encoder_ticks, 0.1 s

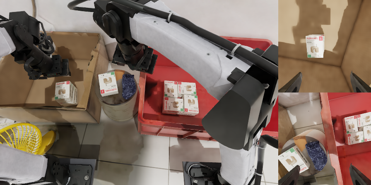R joints 44 124 119 -79 14 60, 345 23 306, 24 -8 -97, -28 -96 1, 84. L joints 10 99 69 -50 0 0, 342 326 242, 19 4 -98, 18 -98 -1, 83. Camera 46 6 730, 43 1 -90, 3 -100 0
2552,3458,3399,1155,2202,2726,84,2167,3170,2838,1476,2045,2049,83

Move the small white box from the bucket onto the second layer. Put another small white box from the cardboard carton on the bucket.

2601,3500,3460,1161,2192,2648,84,2212,3207,2819,1518,2067,2119,84
